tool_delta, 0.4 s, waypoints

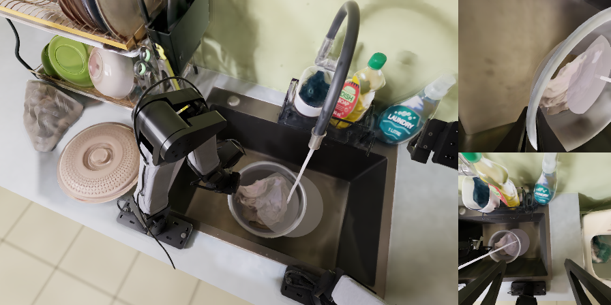R 374 388 187, 18 88 44, 92 0 -39, 92. L 14 813 255, 35 94 -1, 90 -34 -25, 12. Camera 907, 1 90 43, 100 -1 0

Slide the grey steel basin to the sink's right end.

R500500500 L505521482483499502488
